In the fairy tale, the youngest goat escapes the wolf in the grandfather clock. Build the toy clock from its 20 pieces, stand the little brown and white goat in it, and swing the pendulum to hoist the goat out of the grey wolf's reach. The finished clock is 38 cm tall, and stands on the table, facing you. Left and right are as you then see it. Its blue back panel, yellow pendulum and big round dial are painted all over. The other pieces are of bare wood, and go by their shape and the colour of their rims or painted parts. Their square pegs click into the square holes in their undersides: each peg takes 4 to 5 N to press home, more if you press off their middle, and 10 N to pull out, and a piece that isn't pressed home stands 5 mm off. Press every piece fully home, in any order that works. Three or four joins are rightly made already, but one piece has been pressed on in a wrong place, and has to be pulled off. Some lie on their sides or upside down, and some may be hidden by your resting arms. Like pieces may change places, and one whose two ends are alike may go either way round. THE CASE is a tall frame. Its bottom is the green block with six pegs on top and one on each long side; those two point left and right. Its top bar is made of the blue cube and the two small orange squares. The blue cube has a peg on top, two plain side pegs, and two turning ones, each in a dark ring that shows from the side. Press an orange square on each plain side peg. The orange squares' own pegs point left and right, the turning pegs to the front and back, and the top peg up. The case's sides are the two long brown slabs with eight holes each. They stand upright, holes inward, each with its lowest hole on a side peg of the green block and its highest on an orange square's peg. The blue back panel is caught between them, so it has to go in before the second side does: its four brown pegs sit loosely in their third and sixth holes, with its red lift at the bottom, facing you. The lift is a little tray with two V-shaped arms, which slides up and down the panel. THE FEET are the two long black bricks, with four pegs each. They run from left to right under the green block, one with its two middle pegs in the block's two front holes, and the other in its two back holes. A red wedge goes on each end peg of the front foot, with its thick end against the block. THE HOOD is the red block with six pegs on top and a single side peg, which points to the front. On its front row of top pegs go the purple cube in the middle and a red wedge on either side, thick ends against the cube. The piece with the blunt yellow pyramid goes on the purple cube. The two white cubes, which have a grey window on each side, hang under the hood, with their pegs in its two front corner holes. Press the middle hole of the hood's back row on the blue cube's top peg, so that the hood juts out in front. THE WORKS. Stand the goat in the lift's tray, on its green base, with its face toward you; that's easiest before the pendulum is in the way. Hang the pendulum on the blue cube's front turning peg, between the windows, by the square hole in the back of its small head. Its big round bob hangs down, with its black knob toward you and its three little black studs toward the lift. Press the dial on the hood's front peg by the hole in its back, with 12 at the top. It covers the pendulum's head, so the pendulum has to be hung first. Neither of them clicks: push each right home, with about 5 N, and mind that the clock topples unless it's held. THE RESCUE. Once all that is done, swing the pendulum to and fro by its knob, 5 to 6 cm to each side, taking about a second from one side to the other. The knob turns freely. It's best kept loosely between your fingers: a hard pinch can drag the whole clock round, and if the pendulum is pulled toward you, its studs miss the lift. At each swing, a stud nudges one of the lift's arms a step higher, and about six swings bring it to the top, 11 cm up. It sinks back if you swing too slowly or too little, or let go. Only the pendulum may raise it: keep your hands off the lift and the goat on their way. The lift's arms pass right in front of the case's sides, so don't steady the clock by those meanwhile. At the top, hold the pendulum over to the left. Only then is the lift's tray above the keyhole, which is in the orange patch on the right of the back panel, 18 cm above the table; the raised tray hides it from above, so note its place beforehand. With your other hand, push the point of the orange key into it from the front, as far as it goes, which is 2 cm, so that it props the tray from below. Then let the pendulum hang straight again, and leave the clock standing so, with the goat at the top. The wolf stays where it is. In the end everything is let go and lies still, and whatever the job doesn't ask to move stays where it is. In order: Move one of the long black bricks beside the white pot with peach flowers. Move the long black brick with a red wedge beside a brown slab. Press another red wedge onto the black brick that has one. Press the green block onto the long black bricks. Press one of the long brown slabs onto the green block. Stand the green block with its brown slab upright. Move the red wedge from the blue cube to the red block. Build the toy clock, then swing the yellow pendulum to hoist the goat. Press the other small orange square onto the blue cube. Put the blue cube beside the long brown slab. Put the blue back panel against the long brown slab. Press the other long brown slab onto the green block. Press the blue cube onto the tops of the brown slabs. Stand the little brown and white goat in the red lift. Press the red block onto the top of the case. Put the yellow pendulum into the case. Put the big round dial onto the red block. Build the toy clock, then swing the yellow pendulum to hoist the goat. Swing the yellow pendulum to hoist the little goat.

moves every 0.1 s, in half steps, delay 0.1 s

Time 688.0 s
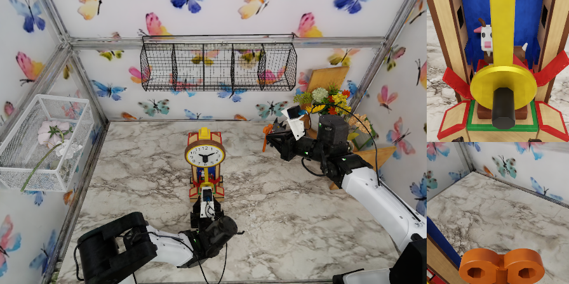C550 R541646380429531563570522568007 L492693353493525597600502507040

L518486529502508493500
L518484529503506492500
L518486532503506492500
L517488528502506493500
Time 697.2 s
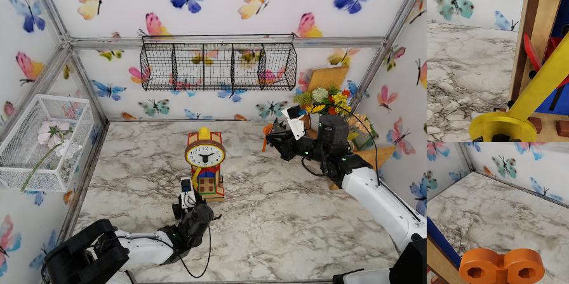C550 R541646380429531563570522568007 L479686358489522597599493513017

L578534500492514512500
L599524497495518507500
L606518496498518504500
L604508496500516500500
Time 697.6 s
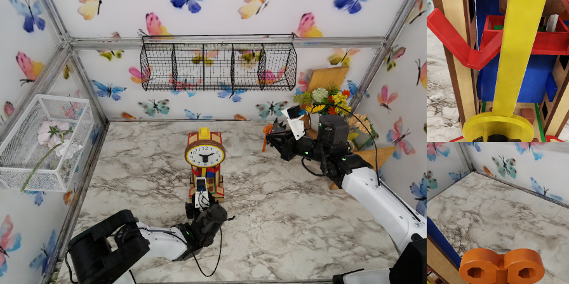C550 R541646380429531563570522568007 L492689359496523597600497505017

L598500496501514499500
L574496496502510496500
L556500493500508497500
L506510492497502503500
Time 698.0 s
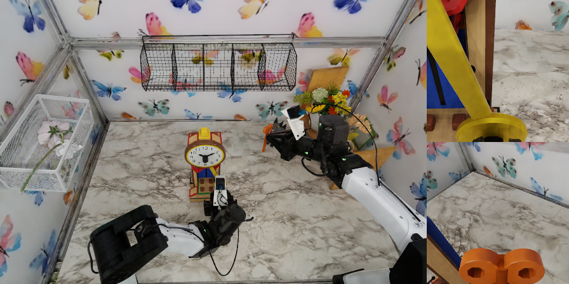C550 R541646380429531563570522568007 L506687359503521598600493498017

L471522491495496507500
L435534491494492511500
L413538486492490512500
L390530491494484511500
